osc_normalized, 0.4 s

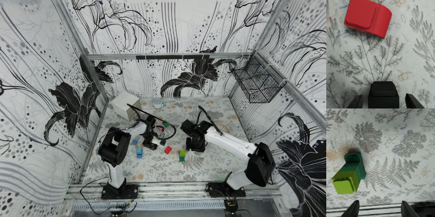R 194 -127 127, -1 0 -100, -14 -99 0, 53. L 267 116 33, -15 -30 -94, -91 41 1, 49. Camera -119 54 906, 64 0 -77, -2 -100 -1

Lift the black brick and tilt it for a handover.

[0.073, 0.077, 0.039, 0.272, -0.020, 0.043, -0.32, 0.001, 0.002, -0.001, 0.000, 0.000, 0.000, 1.00]
